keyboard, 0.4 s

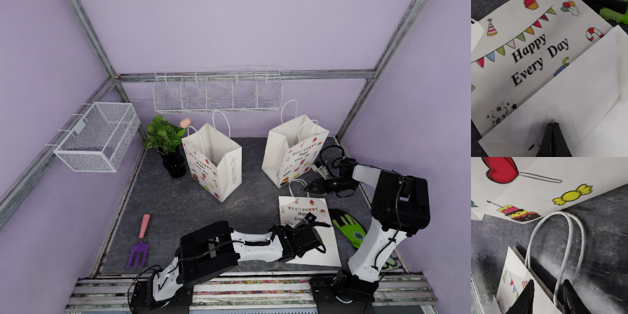R 328 752 429, -71 68 19, 70 65 30, 29. L 242 764 232, 45 76 46, 71 0 -70, 0. Camera 793, 0 77 64, 100 0 0

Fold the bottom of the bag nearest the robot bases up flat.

R> d17 r23 w5 L> d1 f3
